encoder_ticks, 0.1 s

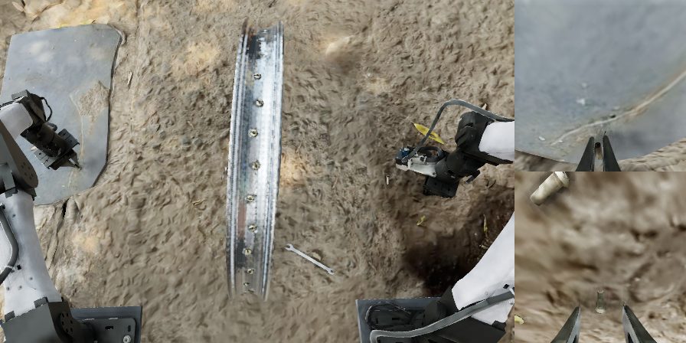R joints -23 134 65 -22 1 -86, 316 -444 14, -1 1 -100, 89 -45 -1, 38. L joints 24 179 135 -53 3 -22, 438 497 -89, -8 -8 -99, 72 -70 -1, 6. Camera 60 -1 870, 33 -2 -94, -3 -100 1
1787,3577,2788,1800,2054,1074,38,2319,4088,3589,1448,2077,1801,6

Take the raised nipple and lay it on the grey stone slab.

1790,3595,2794,1805,2056,1075,30,2319,4104,3610,1447,2078,1802,0
